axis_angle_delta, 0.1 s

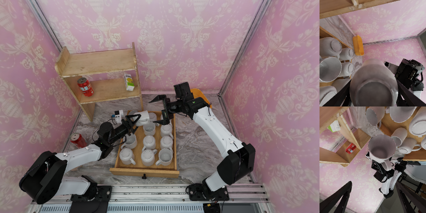R 305 -22 323, 13 88 -46, -77 -20 -60, 95. L 320 64 233, 66 -75 -3, -10 -13 99, 74. Camera -125 -55 890, 63 0 -77, 0 -100 -1

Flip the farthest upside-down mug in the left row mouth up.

right position: 0.0 0.4 -1.0; rotation: -0.17 0.93 0.33 1.5
left position: -0.4 -0.3 3.3; rotation: -0.48 -0.85 -0.21 7.2; gripper: 6.2
